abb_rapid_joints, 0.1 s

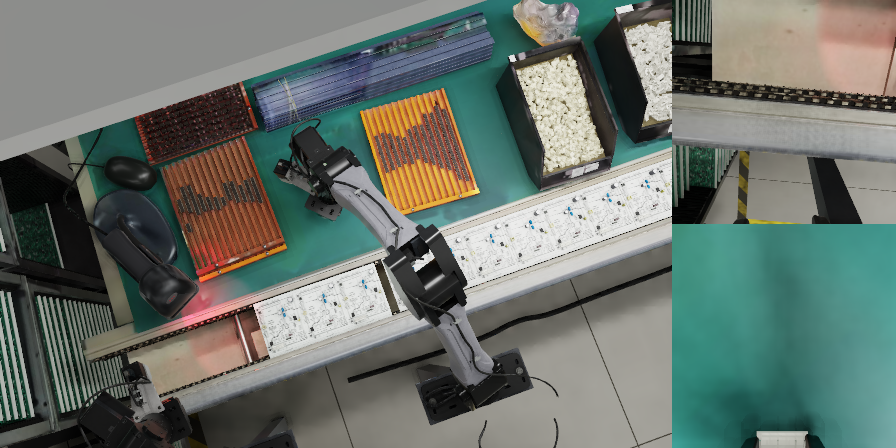R joints 17 133 105 -58 -1 -29, 439 -87 15, 5 5 -100, 72 -69 0, 23. L joints 36 58 42 -65 5 30, 142 320 104, 17 2 -99, 9 -100 0, 30. Camera 149 -5 1337, 18 -6 -98, -33 -94 0
T_ROB_R: MoveAbsJ [17.2,133.1,105.1,-57.8,-1.3,-29.2], vmax, fine, tool0;
T_ROB_R: g_MoveTo 22.7;
T_ROB_L: MoveAbsJ [35.5,57.6,41.9,-65.1,5.4,30.2], vmax, fine, tool0;
T_ROB_L: g_MoveTo 30.1;

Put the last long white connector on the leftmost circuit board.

T_ROB_R: MoveAbsJ [17.4,131.3,112.1,-67.0,-1.1,-28.5], vmax, fine, tool0;
T_ROB_R: g_MoveTo 18.1;
